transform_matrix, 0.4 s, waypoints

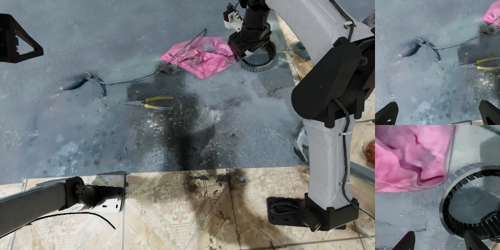R 479 -148 78, 15 -9 -98, 56 -82 16, 57. L 271 349 303, 48 -1 -88, -2 -100 0, 92. Camera 52 1 539, 33 5 -94, 6 -100 -3
right matrix: 0.818 0.555 0.151 0.479 0.571 -0.816 -0.092 -0.148 0.072 0.161 -0.984 0.078; gripper: 0.057
left matrix: 0.876 -0.025 0.482 0.271 -0.023 -1.000 -0.010 0.349 0.482 -0.002 -0.876 0.303; gripper: 0.092

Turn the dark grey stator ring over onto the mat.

right matrix: 0.817 0.566 0.111 0.488 0.575 -0.812 -0.099 -0.155 0.034 0.145 -0.989 0.041; gripper: 0.056
